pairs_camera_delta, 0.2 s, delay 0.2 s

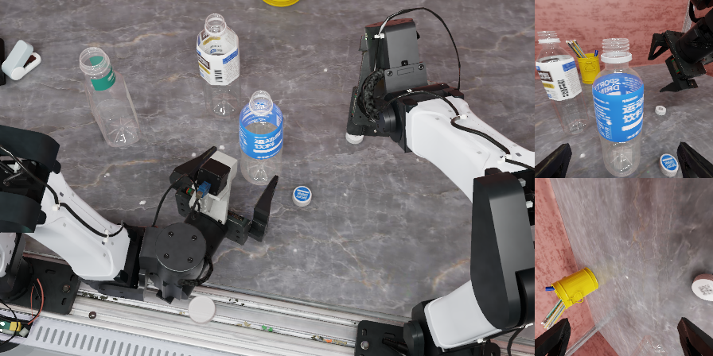R 153 -149 897, -6 -31 95, -12 95 30, 91. L -36 -11 809, 45 -77 45, 89 42 -17, 91. Camera 847, 1 -44 -90

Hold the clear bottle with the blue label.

R: position x=-1 y=+0 z=+0 rotation rx=-0.2 ry=-0.1 rz=-0.1 | L: position x=+8 y=-13 z=+10 rotation rx=-0.1 ry=+0.2 rz=+0.1
